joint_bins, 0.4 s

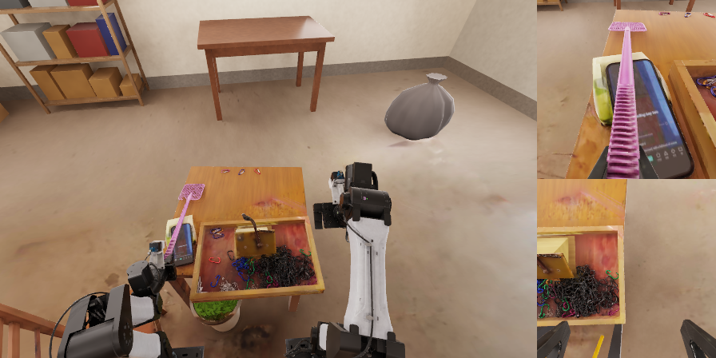R joints -13 76 97 -83 -6 -11, 273 -278 302, 48 0 -88, -2 -100 -1, 95. L joints 17 83 7 49 16 9, 317 277 50, 90 -2 -43, -3 -100 -1, 21. Camera -114 -64 876, 70 -4 -72, -7 -100 0

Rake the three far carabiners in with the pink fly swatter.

128 128 128 128 128 128 255 132 98 141 83 138 131 0
